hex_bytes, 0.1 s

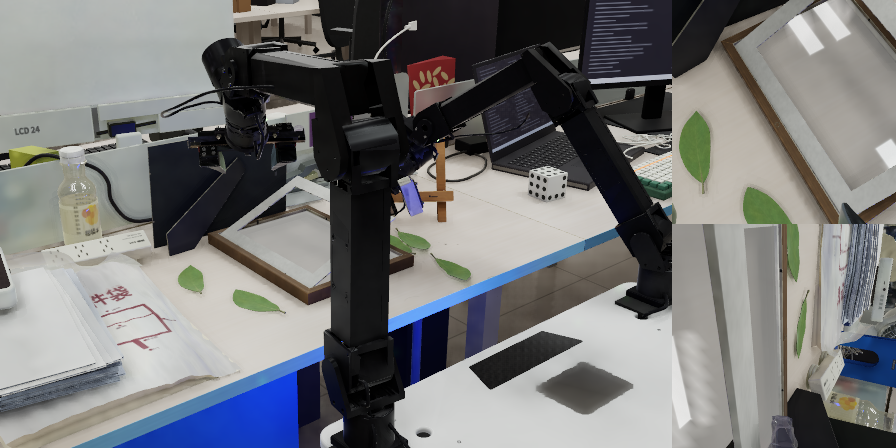R 24 534 1363, -73 43 -54, -33 -90 -27, 10. L -135 402 1189, -7 75 66, 99 -2 13, 71. Camera 627, 0 39 92, 100 0 0

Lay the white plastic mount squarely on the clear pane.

8077DC80D8667FD7FFCE17E87A488880E7947E5493
